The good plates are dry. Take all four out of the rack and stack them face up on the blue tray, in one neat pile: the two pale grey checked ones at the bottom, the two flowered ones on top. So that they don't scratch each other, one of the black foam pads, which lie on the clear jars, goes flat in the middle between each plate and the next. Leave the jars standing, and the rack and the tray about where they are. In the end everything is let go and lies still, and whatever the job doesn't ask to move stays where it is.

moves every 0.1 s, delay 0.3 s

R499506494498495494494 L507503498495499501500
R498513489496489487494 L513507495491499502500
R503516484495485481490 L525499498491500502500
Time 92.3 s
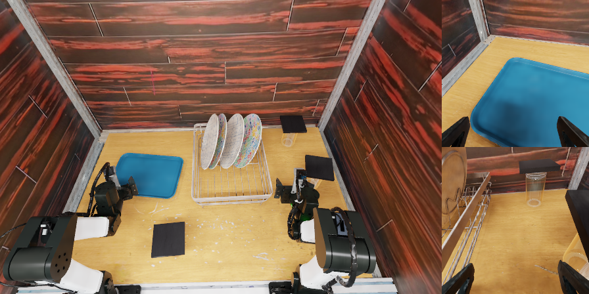C550 R562701376495529595600507504092 L394701377475538589596502526093

R508515482495484478493 L533485503494501502500
R505509486497486483500 L524479506
R504504488499486483493 L523478505498499502500
R505501488500485482493 L525480503497499502500
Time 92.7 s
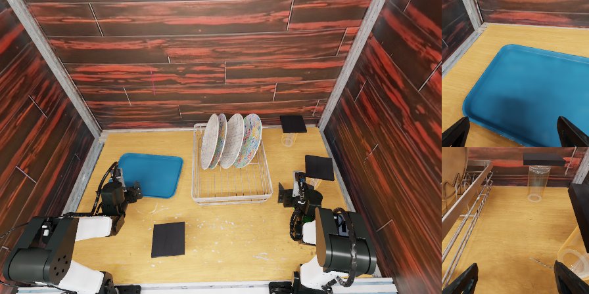C550 R565705373492534594599496510082 L400704375477547585597506523093

R508501488500486483500 L527479503497500502500
R509499487501487482494 L532474504498501502487
R508498486501486481494 L531474503498500502487
R507497487502487482500 L529475502498500502493
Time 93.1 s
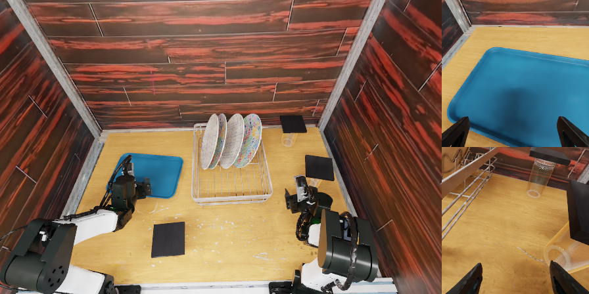C550 R570706369490538592596479519074 L411700377480550584598509517093

R508496487503487482493 L530475501498500502487
R507496487503487481493 L530476500498500502487
R507496487503489483500 L528477500498500502493
R506493488504489482493 L529478500497500503487
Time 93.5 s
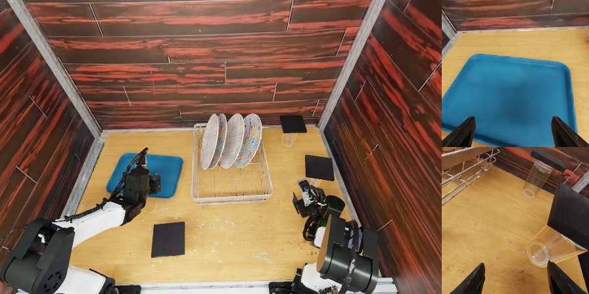C550 R576705366490538592589462526067 L423694379485552584599511511078

R505492489505489482493 L530481500496500503487
R504493489505489483500 L528484499496500504493
R504492490505489483500 L530485498496500504487
R504491490505490482500 L530484497495500504487
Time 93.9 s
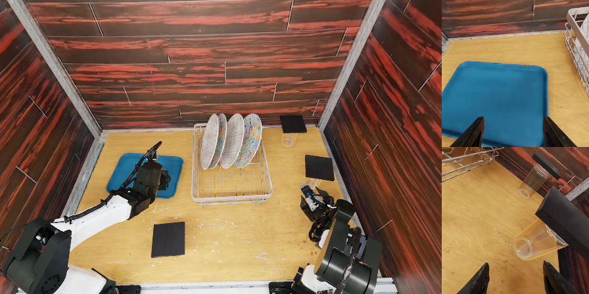C550 R581703363490537593579446530057 L435687379489554584599513505059

R503491492505490483500 L528484498496500504493
R504489494505490483500 L529483498496500504486
R504488495506490483500 L529483497496500504487
R505486496506491483500 L528485497496500504493
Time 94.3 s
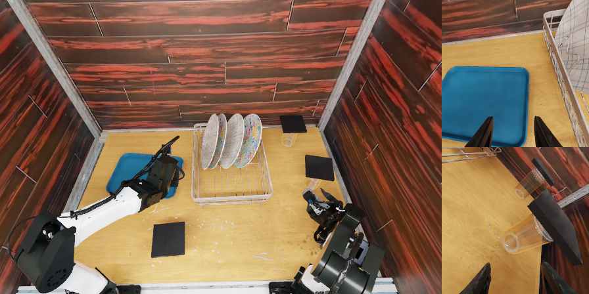C550 R586701360492534594566431531056 L447682379492557582599515499044

R507481498507490482500 L529484496497500504487
R508478500508490480500 L530484495496500505487
R507479501507491482500 L527485496497500505493
R506480500507491482500 L529484495497501505500
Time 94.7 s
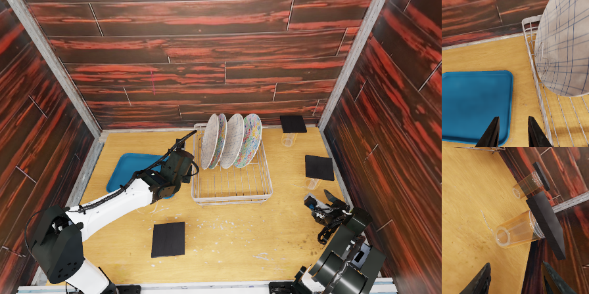C550 R589699358492531595553421531056 L459677379495560580598517494028

R507480499507490482500 L528484495497501505500
R508481499507491482500 L527484496498501505500
R507481499506491483500 L529483497499501503500
R505484499506492484500 L529484498501502502500
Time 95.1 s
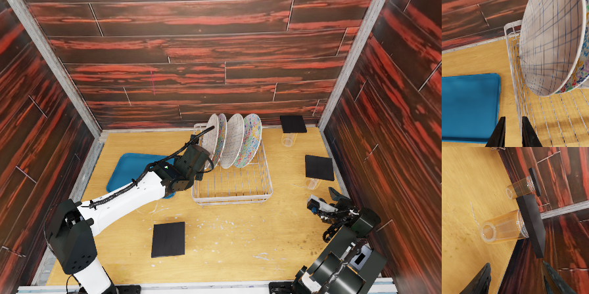C550 R593694357492527596536411528056 L471672379497563578597519488018

R505485499505492486500 L529483501502502501500
R504486499505493488500 L525485501502501500500
R505486499504494489500 L517493507
R505488499504494490500 L510500511
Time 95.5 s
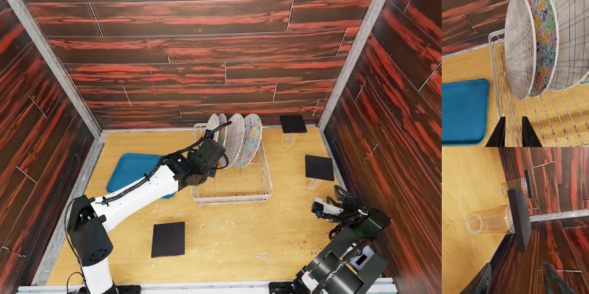C550 R596690357491523597519405524056 L483667379502563577597519482018

R505489499503495491500 L506505513501498502500
R504490499503495492500 L505505513
R502493500502496495500 L504501510
R502494500502496497500 L501499509
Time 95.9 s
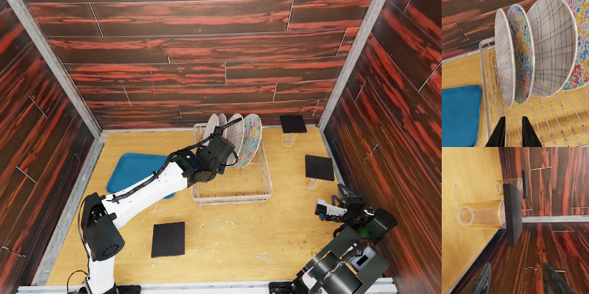C550 R599686356491520598507402520056 L490666381504563578596518480018

R502495500501497498500 L498499509
R503494500501497497500 L497500511
R503493500502497497500 L497502512
R503494500502497498500 L497504513501498501500
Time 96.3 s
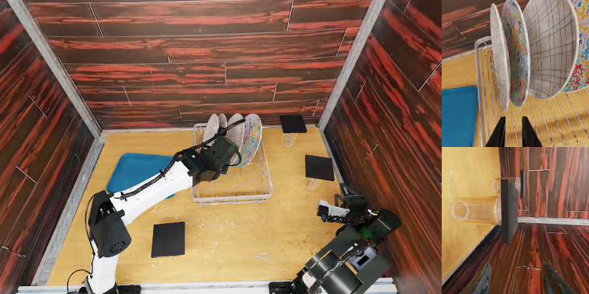C550 R600685356490518598500402519056 L492668382504563577596519480018

R501495500501497499500 L499504510
R501495501 L500503508
R500495501 L500498506
R499496501 L500495506
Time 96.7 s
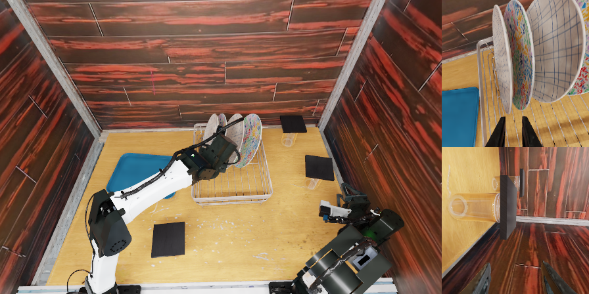C550 R602684356490518598498402518056 L491669384503563578596520481018

R499497500 L500494505
R499497500 L500494505
R499498500 L500495505
L499498504
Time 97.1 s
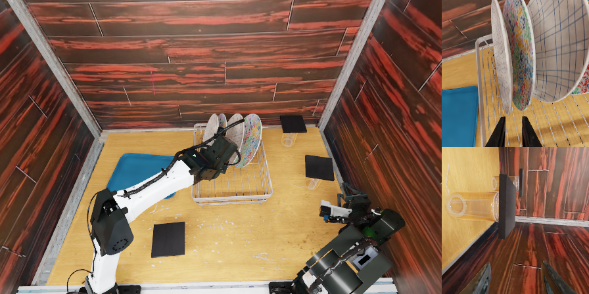C550 R602683356490518598497402517056 L491671385502564577596521481018

L499500503
hold
hold
hold
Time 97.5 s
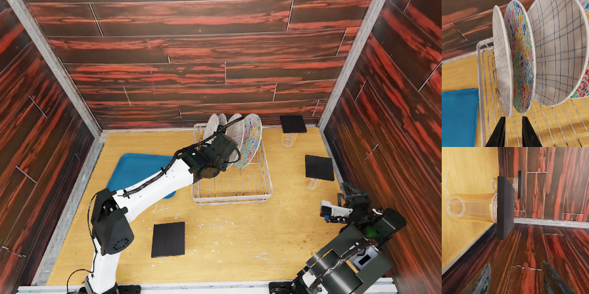C550 R601683356488517598497401517056 L491669386502563578596520481018

L499498500
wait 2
R506504509501503498500 L499499507
R510508519503505497500 L499500515
R508515528502505499500 L499505520
R502515531501504500500 L499511519
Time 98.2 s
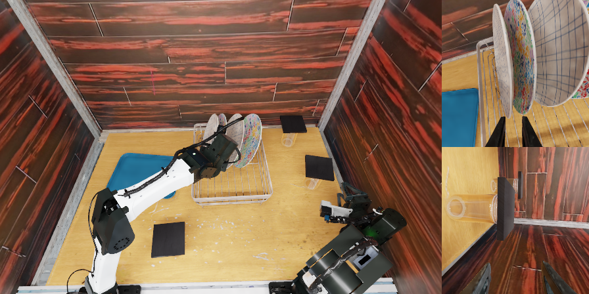C550 R602683356488517598497401517056 L491669386502563578596520481018

R502507524502504499500 L501513512
R504499522503504498500 L504512510
R504496521503504498500 L505509509
R502496521502503499500 L505508509
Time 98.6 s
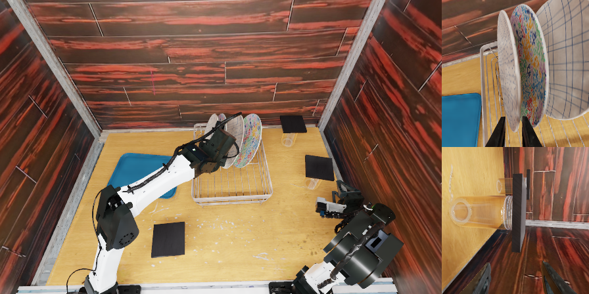C550 R601691363488519597499402519056 L489671392499562578596521484018

R501497517502503499500 L505507508
R501499513501503500500 L504507506
R501500511 L504507506
R500500511 L503506505
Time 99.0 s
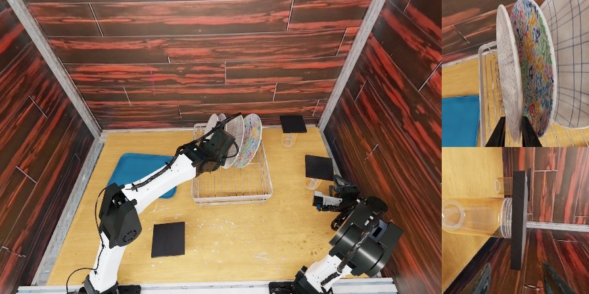C550 R601691370488518598498402518056 L489673395499562579596522484018

R499499510501501500500 L503507505
R499500510 L502507505499501499500
R499499510 L502507505
R499499507 L502506503
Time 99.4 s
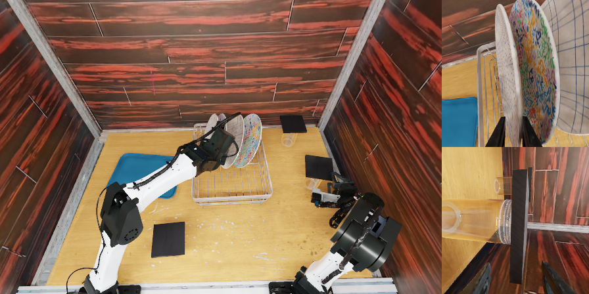C550 R600692373488518598498402518056 L490674396500562579596522483018

R500498505 L502504502
R501498503 L502503501
R501498502 L502503501
R501498502 L502503501
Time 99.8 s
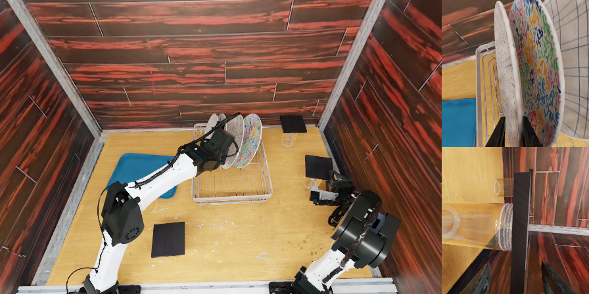C550 R600693375487519597497402518056 L490676397500562579596522483018

R500498502 L502503501
R500499502 L502503500
L502502500
L502501499
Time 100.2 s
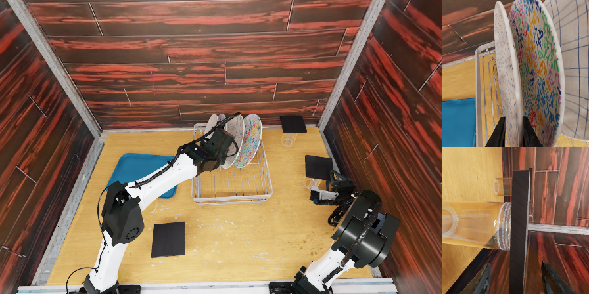C550 R600692375488518598497402518056 L490676398500562579596521483018

L502500499
hold
hold
R499501499
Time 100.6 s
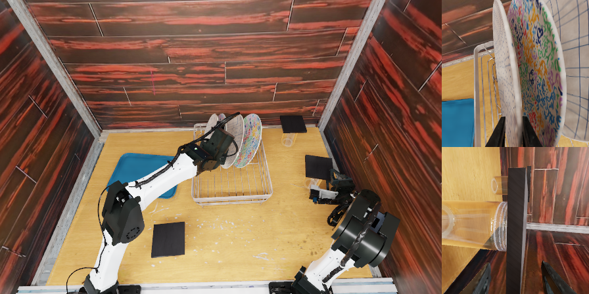C550 R600692376489517598498401517056 L490676398501562578596521483018

hold
R499501499
hold
hold
R499501499
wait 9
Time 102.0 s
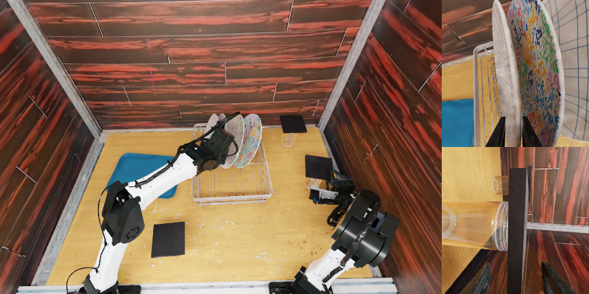C550 R600692376489518598498402518056 L490676398501562578596520483018

R499499500500499500476 L499501500500500501482
R500499500500499500476 L499501500500500501482
R500499500500499500487 L498501500500499501495
L496500500500499502495
R501498501 L496500500500499502495
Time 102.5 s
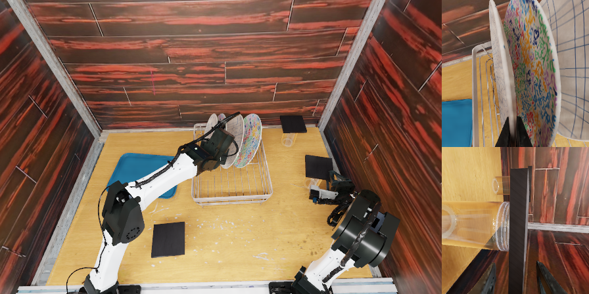C550 R600692375489518598499402518038 L491676398502562578596520482006

R501498501 L496500500
R501496501500500500494 L496485504504499496495
R501495501500500500494 L496470507508498490495
R501494501 L496469507508498490495
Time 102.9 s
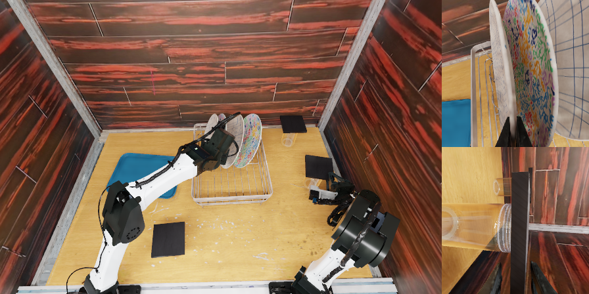C550 R600693375488518598499402518032 L491676397502563578596519482006

R501492502500500500491 L491455508511498486495
R501492502500500500491 L486441509514497482495
R502492502500501500495 L487441510514497482495
R501493502499501501481 L483435508513496484495
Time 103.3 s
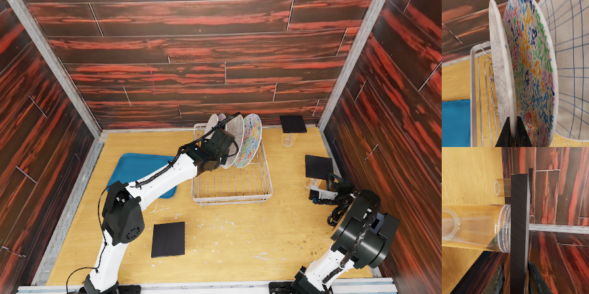C550 R599693375488519597500402519024 L491676398503562578596519482006

R501493501497501503482 L480429506513496486495
R500500500495501504488 L482430505513496487495
R499500499494501505489 L486417505517496488495
R500500500496501504489 L488420504518496489495
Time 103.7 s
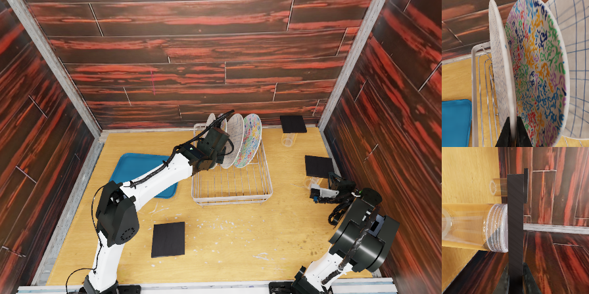C550 R599689375488518598499402518012 L489675398506562578597513482006

R500500501497501503490 L488422505518495490495
L488423505518495490495
R501501502 L488423505518495490495
R501501502 L488423505518495490495
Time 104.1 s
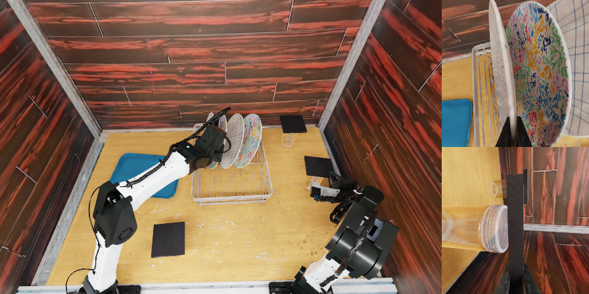C550 R599688375487521597502402521012 L488674398508563577598510481006

L488423505518495490495
L488425505517495491495
R500495500498500502490 L491419506519495491495
R500489499498500502490 L495421507519496493495
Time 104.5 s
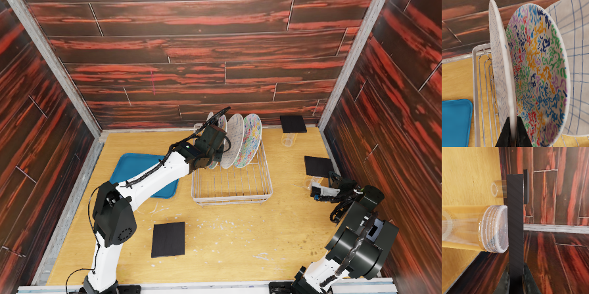C550 R599688375487521597502402522012 L488672398509562578598510481006

R499488499498500502490 L497440507516496495495
R494467501501497500490 L506443501518499499495
R489448504503495498490 L521443493519506500495
R473437510504488498490 L523442491519513504495
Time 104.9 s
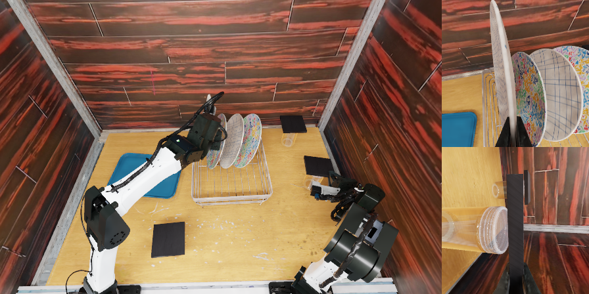C550 R599687375487524596504403524012 L487651399511550586599505484006

R458439515504482499490 L519438490520517506495
R451461514501480501490 L507451493517518507495
R453479512498480503490 L496467499515517508495
R457486509498482503490 L492488503512518509495
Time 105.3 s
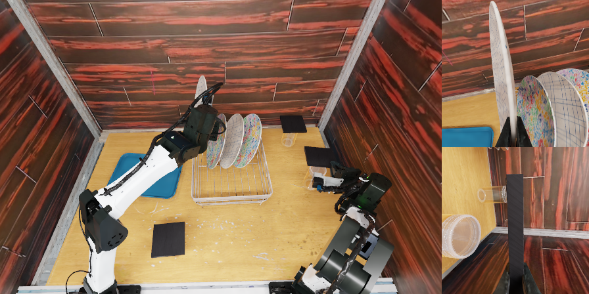C550 R594671377482520596501402521012 L484637400506537593598517487006

R472488506500487501490 L501503508507515506495
R472485507501488500490 L504516509506516507495
R469483508501487500490 L507520507507518508495
R460479512502484500490 L502523505509520509495
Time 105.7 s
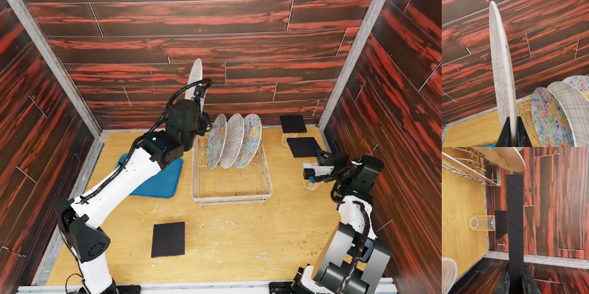C550 R580663382464521591499403522012 L476625398509525596593532483006

R471483509502487499490 L510509503509519504495
R472487509502488500490 L506503504512518502495
R470489509501487500490 L505500503514519502495
R463486512501485500490 L500507500515520504495
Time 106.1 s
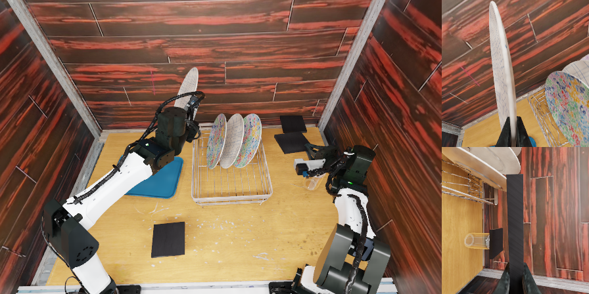C550 R569657385452521585497403522012 L467636400509528596586547478006

R471487509502488500490 L507502501513518502495
R472488508502488500490 L506505501513518503495
R469490509501488500490 L507507501514520504495
R461487512502485500490 L501512499514521506495
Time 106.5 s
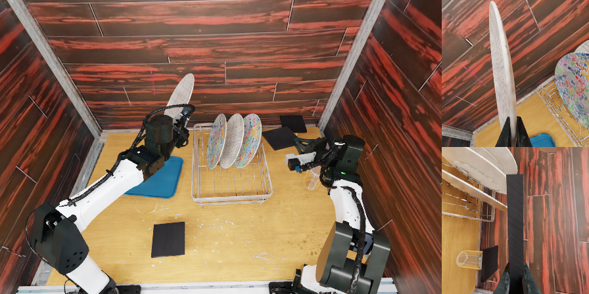C550 R559653388442521579495403522012 L459643401511526596578557476006

R470489509502488500490 L506505499513519503495
R471491508502489500490 L505503498514518503495
R469492508502488500490 L504501496515520504495
R461490510503486500490 L500503494516521506495
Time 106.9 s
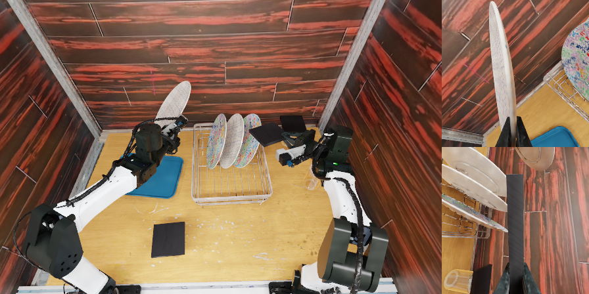C550 R548650390433521571493403522012 L450651402512525596569568474006

R469492508503489500490 L505498495515519503495
R471493507503489500490 L504499494515519504495
R469492507503489500490 L503500492515519505495
R462491509503487500490 L500505489516521507495
